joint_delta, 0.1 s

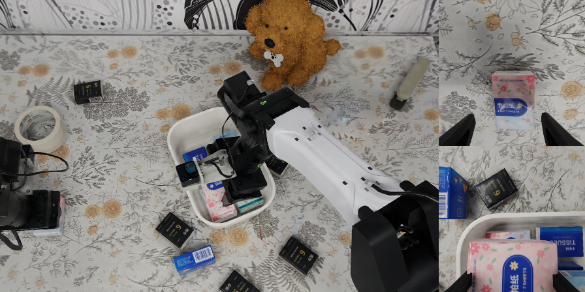R joints 31 120 97 -63 -25 -80, 321 -28 92, -15 40 -90, 93 37 1, 66. L joints 1 83 47 -41 -2 -4, 272 319 57, 23 6 -97, 10 -99 -4, 72. Camera 52 -39 808, 44 2 -90, 2 -100 -1

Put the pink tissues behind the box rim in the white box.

R505506508486481497486 L503496488512520498501
